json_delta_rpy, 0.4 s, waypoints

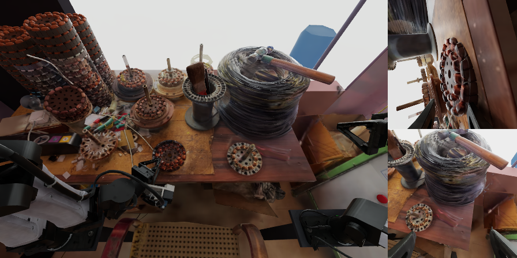R 175 -337 288, 79 19 -58, 23 -97 0, 91. L 197 144 31, 80 -48 -35, -28 23 -93, 37. Camera -26 24 549, 59 -1 -81, -1 -100 1

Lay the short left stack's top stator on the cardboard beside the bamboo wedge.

{"right": {"position": {"x": 0.2, "y": 0.0, "z": 0.0}, "grip": 1.00}, "left": {"position": {"x": 2.7, "y": -4.1, "z": 13.6}, "rotation": {"roll": -2.8, "pitch": -0.9, "yaw": 0.5}}}
